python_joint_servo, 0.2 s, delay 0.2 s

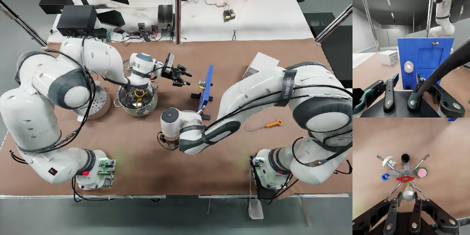R joints 41 31 37 -118 -16 141 101, 92 51 75, -16 1 -99, -20 -98 2, 38. L joints -37 34 0 -104 -97 119 136, 463 -56 205, -20 -94 -28, -98 21 0, 56. Camera -51 22 935, 35 1 -94, 0 -100 -1
right.servo_j([0.716, 0.545, 0.638, -2.056, -0.287, 2.466, 1.755])
right.gripper.move(0.038)
left.servo_j([-0.640, 0.592, -0.004, -1.813, -1.699, 2.076, 2.379])
left.gripper.move(0.056)

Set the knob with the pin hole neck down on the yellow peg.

right.servo_j([0.731, 0.547, 0.615, -2.060, -0.325, 2.495, 1.768])
right.gripper.move(0.000)
